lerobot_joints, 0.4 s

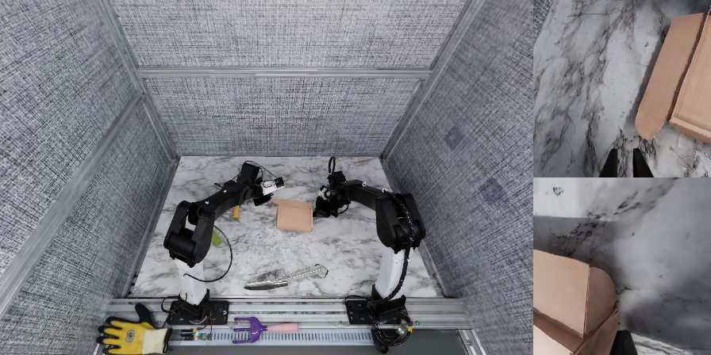R joints 12 116 75 -39 -29 21, 371 -142 18, 5 49 -87, -11 -86 -50, 0. L joints -23 109 75 -16 21 50, 429 55 103, 42 -57 -70, -91 -27 -33, 12. Camera -124 72 881, 64 0 -77, 0 -100 0
{"right_j1.pos": 12.0, "right_j2.pos": 115.6, "right_j3.pos": 75.2, "right_j4.pos": -39.4, "right_j5.pos": -28.8, "right_j6.pos": 21.4, "right_grip.pos": 0, "left_j1.pos": -22.9, "left_j2.pos": 108.7, "left_j3.pos": 75.0, "left_j4.pos": -15.7, "left_j5.pos": 20.9, "left_j6.pos": 49.7, "left_grip.pos": 13}

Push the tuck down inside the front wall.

{"right_j1.pos": 12.0, "right_j2.pos": 115.6, "right_j3.pos": 75.2, "right_j4.pos": -39.4, "right_j5.pos": -28.8, "right_j6.pos": 21.4, "right_grip.pos": 0, "left_j1.pos": -23.2, "left_j2.pos": 115.6, "left_j3.pos": 87.2, "left_j4.pos": -34.1, "left_j5.pos": 20.6, "left_j6.pos": 30.9, "left_grip.pos": 12}
